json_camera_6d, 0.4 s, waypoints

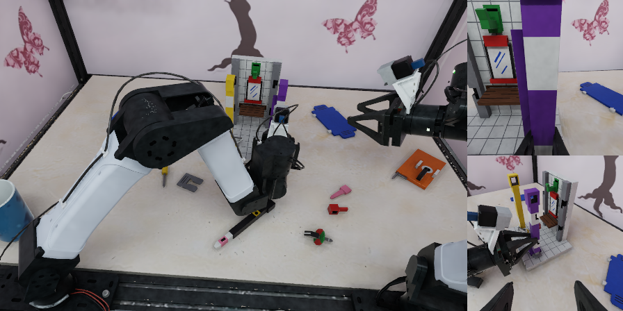R 256 -84 607, -77 -18 61, 59 -54 60, 58. L 104 -61 725, 15 -68 72, 99 13 -9, 18. Camera 543, 3 -72 -69
{"right": {"position": [0.256, -0.084, 0.607], "rotation": [-0.222, -0.823, -0.523, 0.594, -0.540, 0.597], "gripper": 0.058}, "left": {"position": [0.104, -0.061, 0.725], "rotation": [0.033, -0.725, -0.688, 0.988, 0.126, -0.085], "gripper": 0.018}}

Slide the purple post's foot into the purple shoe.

{"right": {"position": [0.255, -0.084, 0.607], "rotation": [-0.220, -0.822, -0.525, 0.592, -0.540, 0.598], "gripper": 0.059}, "left": {"position": [0.098, -0.062, 0.725], "rotation": [0.029, -0.723, -0.690, 0.989, 0.121, -0.086], "gripper": 0.015}}
